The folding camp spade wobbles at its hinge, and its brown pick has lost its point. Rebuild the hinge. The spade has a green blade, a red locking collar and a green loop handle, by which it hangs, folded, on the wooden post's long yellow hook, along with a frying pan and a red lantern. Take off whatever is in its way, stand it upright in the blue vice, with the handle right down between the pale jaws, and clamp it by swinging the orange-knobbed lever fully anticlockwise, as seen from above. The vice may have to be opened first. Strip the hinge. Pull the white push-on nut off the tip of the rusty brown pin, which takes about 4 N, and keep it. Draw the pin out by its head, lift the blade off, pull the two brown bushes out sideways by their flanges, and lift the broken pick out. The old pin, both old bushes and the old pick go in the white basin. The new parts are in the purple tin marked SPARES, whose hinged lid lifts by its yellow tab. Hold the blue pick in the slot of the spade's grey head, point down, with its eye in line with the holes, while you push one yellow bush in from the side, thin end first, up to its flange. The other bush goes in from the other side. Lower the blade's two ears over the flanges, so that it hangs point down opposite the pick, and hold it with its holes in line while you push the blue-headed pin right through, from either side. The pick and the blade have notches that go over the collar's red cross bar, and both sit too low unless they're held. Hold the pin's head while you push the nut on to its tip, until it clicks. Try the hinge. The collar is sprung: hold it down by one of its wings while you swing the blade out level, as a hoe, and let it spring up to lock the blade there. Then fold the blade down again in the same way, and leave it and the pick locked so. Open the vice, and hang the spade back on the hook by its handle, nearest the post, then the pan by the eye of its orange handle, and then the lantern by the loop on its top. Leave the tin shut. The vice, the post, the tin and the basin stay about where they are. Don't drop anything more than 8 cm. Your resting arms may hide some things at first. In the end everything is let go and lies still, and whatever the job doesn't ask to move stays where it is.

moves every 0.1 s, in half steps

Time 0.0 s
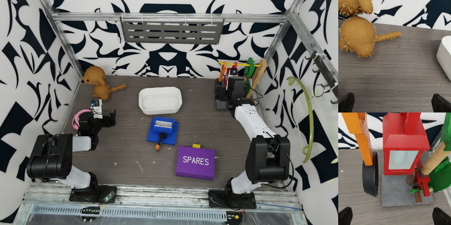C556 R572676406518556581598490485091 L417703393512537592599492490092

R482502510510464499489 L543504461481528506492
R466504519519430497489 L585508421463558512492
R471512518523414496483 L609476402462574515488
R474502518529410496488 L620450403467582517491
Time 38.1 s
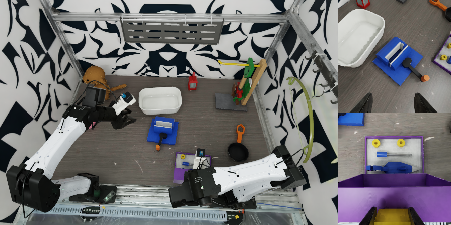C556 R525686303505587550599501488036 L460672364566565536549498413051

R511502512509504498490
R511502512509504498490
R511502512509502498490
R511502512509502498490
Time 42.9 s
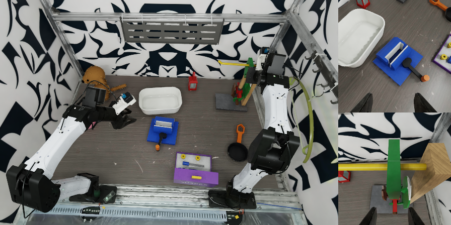C556 R594654411507559580600501491036 L460672364566565536549498413051

R501506499
R501506499
R503506497
R501506499
R501506499
R500506497
R501506499
R501506499
R504522526
R504538553499502499500
R504542558
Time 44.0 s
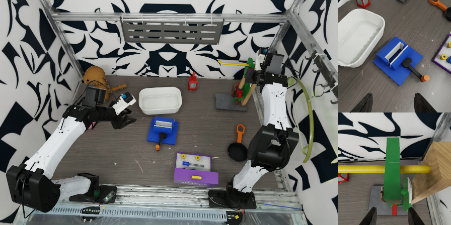C556 R594658414507561579600501491036 L460672364566565536549498413051

R500532551
R500506530504500499500
R502488520507500499500
R502482514507500499500
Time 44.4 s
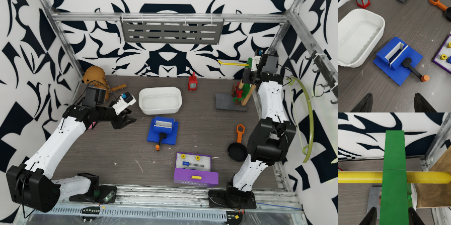C556 R594663418506563578600501491036 L460672364566565536549498413051

R501486513507500499500
R501490510
R500492508
R500494508
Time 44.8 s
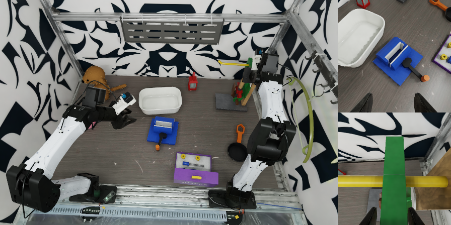C556 R594662419506562579600501491036 L460672364566565536549498413051

R501494507
R500496506
R498496504
hold
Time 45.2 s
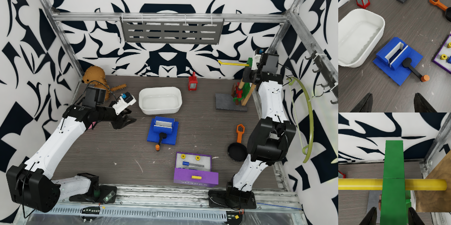C556 R595662420507561579600501491036 L460672364566565536549498413051

hold
hold
hold
hold
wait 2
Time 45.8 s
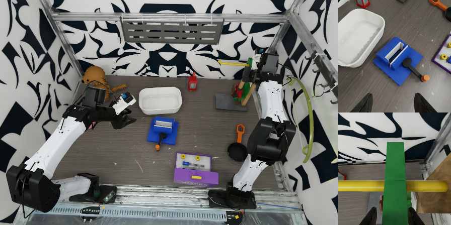C556 R594661420507560579600501491036 L460672364566565536549498413051

hold
hold
R500502500500500500463
R500500500500500500463
R500502500499500501484
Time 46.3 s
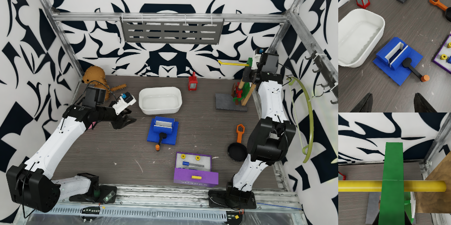C556 R595661420507560579600501491016 L460672364566565536549498413051

R501502499500500500484
R501502499500500500484
R497492497496502501490
R493482493493502501490
R492464497497502500490
R490448501504500499490
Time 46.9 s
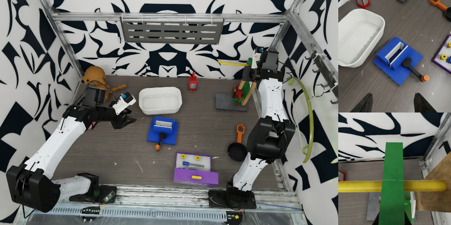C556 R594661419508564576599501489016 L460672364566565536549498413051

R491448502507498499490
R491450502510498499490
R493450504513498496490
R494450505514498498490
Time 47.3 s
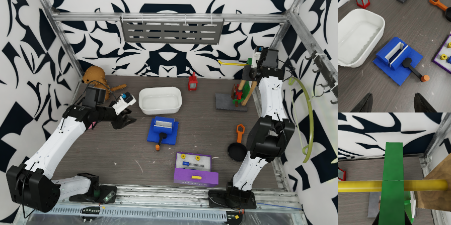C556 R594661419508566575599501489016 L460672364566565536549498413051

R494450505514498498490
R494450505514498498490
R494452505516498497490
R498454507516498497490
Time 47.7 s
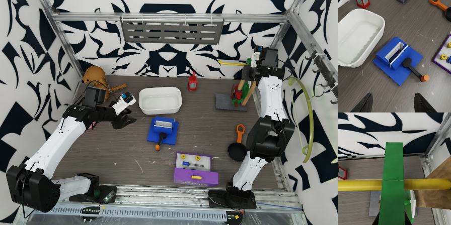C556 R593660419507567574599501489016 L460672364566565536549498413051

R501456507516498497490
R503456506516498497490
R503458506514498498490
R501462504513500496490
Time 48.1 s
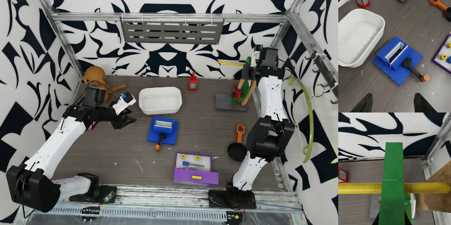C556 R593659420507565576599501490016 L460672364566565536549498413051

R501468501511500498490
R501476499507500499490
R503488497
hold
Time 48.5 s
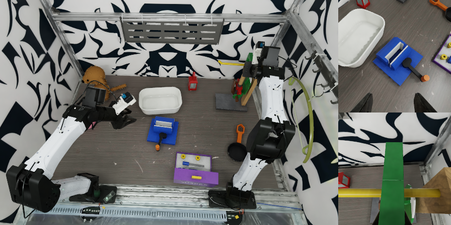C556 R593654420507561579600501490016 L460672364566565536549498413051

R500508500
R500508500
R500508500
R500508500
R500508500
R500508500
R500508500
R500508500
R500508500
R477506502497502500490 L510490499472494484500
R457502503497506500490 L520480501446488467500
R437502505497506500490 L525468510433484458500
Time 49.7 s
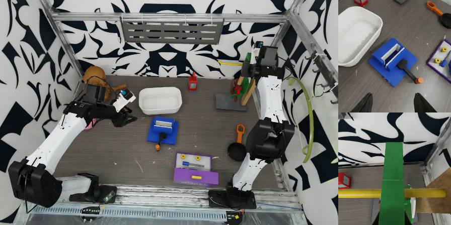C556 R589655421507561579599501490016 L461670366570565531552484416051

R425500506 L528462513429482454500
R426498505500506500490 L528460510429484454500
R435496502500508500490 L528456510429484454500
R443496500500512497490 L528456513429486454500
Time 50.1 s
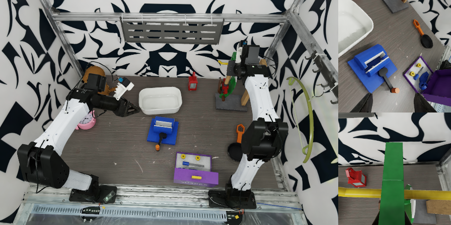C556 R574655422504562579600503493016 L465665370580557519552449432051

R445496501500512497490 L528456516429486454500
R445496501499512496490 L526454517429486454500
R442498504499512496490 L526454520429486454500
R443504505499512496490 L524450524429486454500
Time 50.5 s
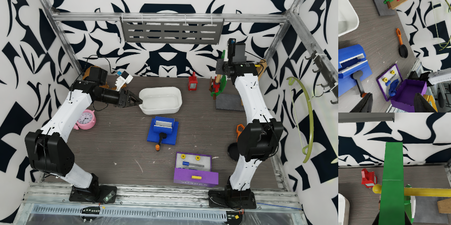C556 R562652422504561579600503494016 L468660374588546511545424454051

R444516510496512496490 L525448528432484454500
R444524515495512494490 L527444533433486453500
R444526521495512494490 L527442533436486453500
R445516520505504490490 L523460528441490459500
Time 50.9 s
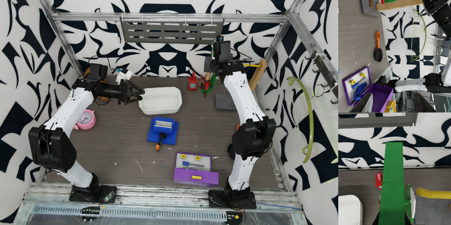C556 R549650423503559581600503495016 L472653378595529507530406485051

R448502517516498488490 L519482518445492466500
R475494490532486479490 L514490509461496478500
R500484467547476471490 L508488503478500485500
R519472434554468467490 L504480502493502490500
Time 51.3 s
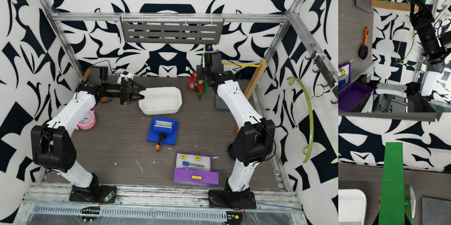C556 R540657419496554584600496507016 L473652381598519507518402509051

R522444426563464468490 L503488497497504494500
R518424433571460471490 L502494496
R511426434574458471490 L502496496
R505440434572456470490 L500496497
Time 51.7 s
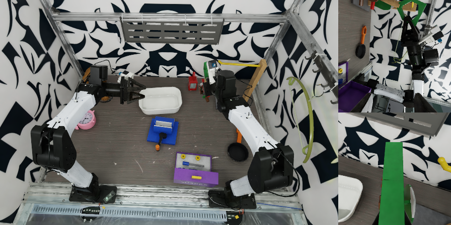C556 R544656404484536592595481524016 L473651381598518506517402509051

R501452429568454468490
R500458425567454470490
R496456420568452468490
R493452415571450468490
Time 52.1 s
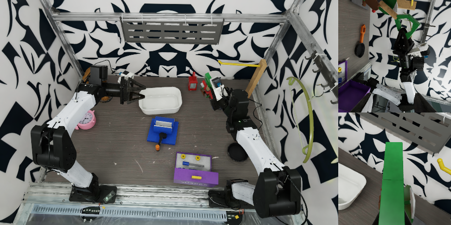C556 R547657391467519592586465538016 L474651380598517505516402510051

R492450410573448467490
R489446405577446466490
R487448399578446464490
R483454391581444462490 L501504501
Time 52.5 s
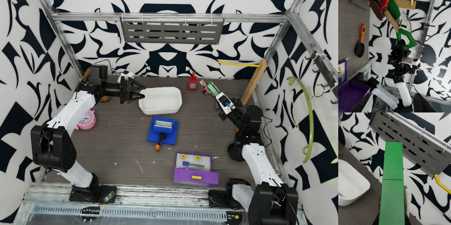C556 R549655379448501585572447544016 L474651380598517505516402509051

R481460383583442458490 L501504501
R475470388580448455490
R469480394577452455490
R455492414570460458490
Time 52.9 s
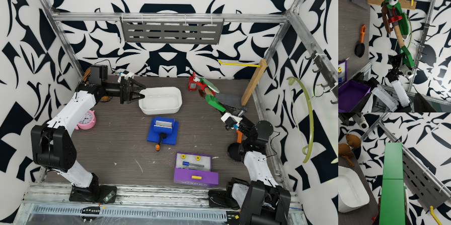C556 R547651364426485566550423540016 L474651381598517505516402509051

R450508432561466464490
R441522459548474470490
R436528480541482477490
R410530492541484479490
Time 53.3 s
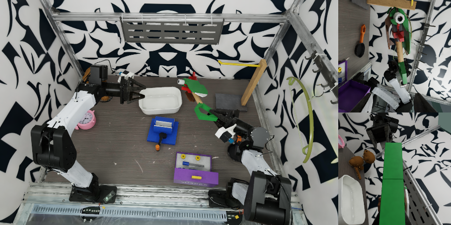C556 R535652355411485543529409528016 L474651381598517505516402509051

R395534506542486478490
R381526508538484482490
R377514516536484486490
R426508534526502493490
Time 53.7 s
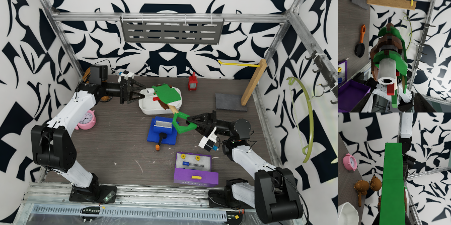C556 R516653347402488516515403518016 L474651381598517505516402509051

R471512548517518498490
R504518553506528500490
R510518553503530503490
R509516549501526501490
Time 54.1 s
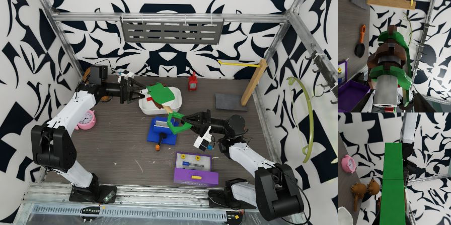C556 R510653347401488512513402512016 L474651381598517505516402509051

R509514543501524501490
R508512539501522501490
R507506529501518501490
R505502517503512503490
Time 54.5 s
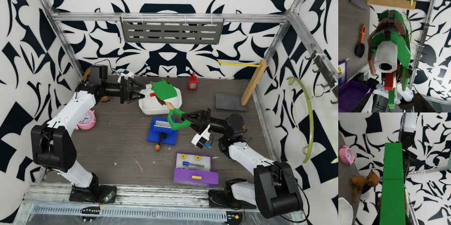C556 R511655352403489520514402511016 L474651381598517505516402509051

R504502507501506501490
hold
R499500493
R499500490
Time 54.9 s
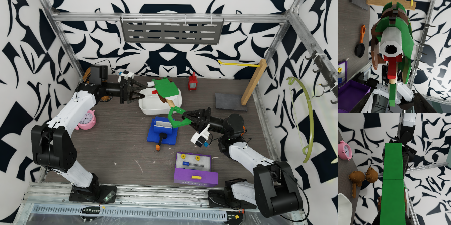C556 R512655354404488524515402510016 L474651381598517505516402509051

R499500490
R498500491
R498496491
R499494493
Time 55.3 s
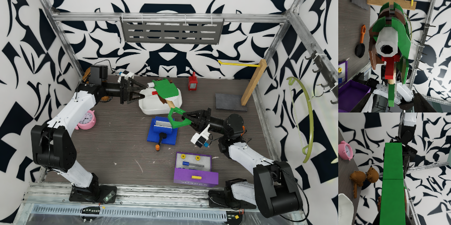C556 R512655354404488524515402511016 L474651381598517505516402509051

R499494493
R499496493
R497496494
R499498496
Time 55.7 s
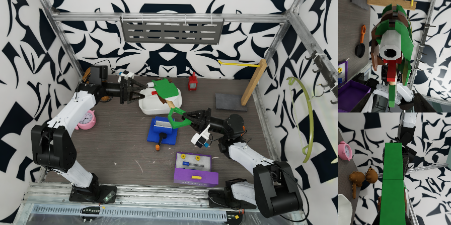C556 R512655354404488523515402510016 L474651381598517506517402509051

hold
hold
hold
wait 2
L512500508502498496500
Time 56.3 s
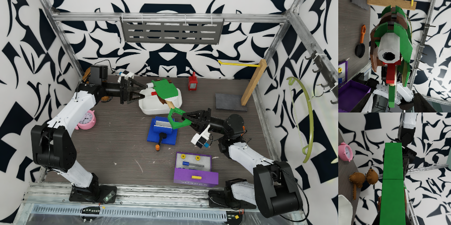C556 R512655353403488523515402510016 L474651381598517506517402509051

L528502516505496493500
L539514511500498494500
L544514504500500494500
L528506504502500496472
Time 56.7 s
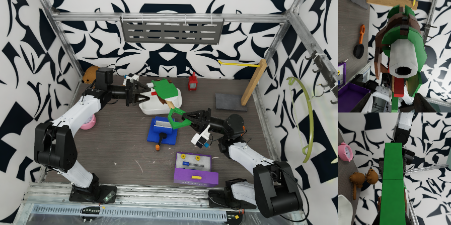C556 R512655353403488523515402510016 L479655381599515505515402511044

L514500506500498497472
L504492507503498497486
L503496506
L503498503
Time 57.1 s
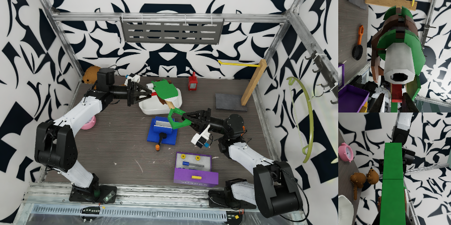C556 R511655353403488523515402511016 L480655381599514506514401510023

hold
L514498504
L528498504500498500500
L530498503
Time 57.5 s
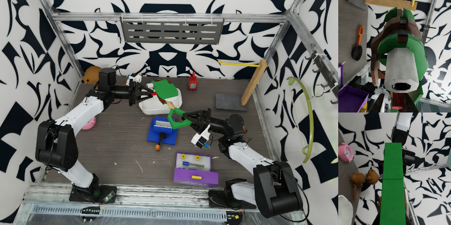C556 R512655353403488522515402511016 L482655382599514506513401510023

L521496500500500500500
L508496503
L501496504
L500496503
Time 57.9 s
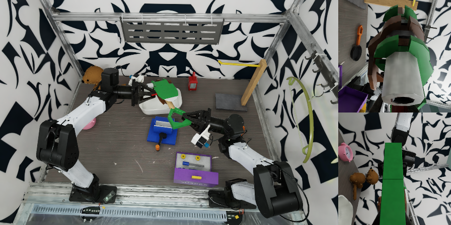C556 R512655353403488522515402511016 L484656382599514506514402511023

L501494501
L501494501
L501494501
L500492500
L501494501
L501494501
L501494501
L500494500
hold
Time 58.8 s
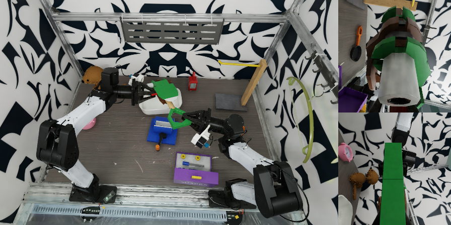C556 R512655353403488522515402510016 L484655382599514506514402511023

hold
hold
L500498500500500500477
L500500500500500500477
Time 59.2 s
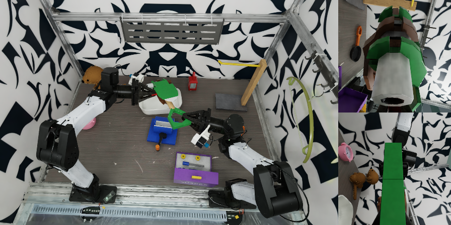C556 R511655353403488522514402510016 L484655382599514506513401510012

L499502499500500500489
L500502500500500500489
L500502500500500500489
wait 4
R500498500501500501534
R500498500501500501534
R500504500497500500526
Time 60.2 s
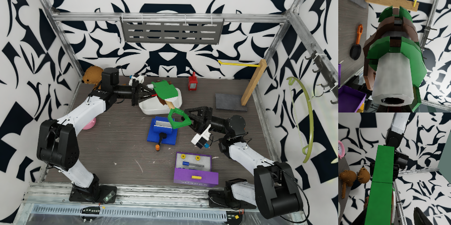C556 R512651353404484522516401500049 L484655382599515505514402514012

R497528506479496497500 L500494500508500500490
R497530506478496496500 L500494500510500499490
R497530506478496496500 L500494500510500499490
R497528506478496496500 L500494500510500499490
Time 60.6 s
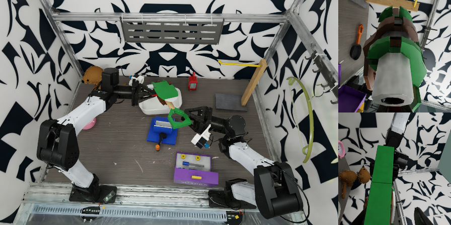C556 R512652353404485523516401501050 L484656382599515506514402514012

R498526504480496496500 L500492500508500500490
R497522503485498498500 L500490500507500499490
R532524488486494496500 L499490499
R566528475486492496500 L499490499
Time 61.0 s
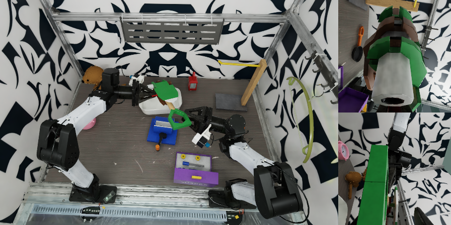C556 R514653353404487523516401507050 L485656382599516506515402511012

R576548483468502497500 L499490499
R563562489452512497500 L499488496
R536570489438516500500 L496490490523512498490
R526580496429520499500 L494492487545522500490
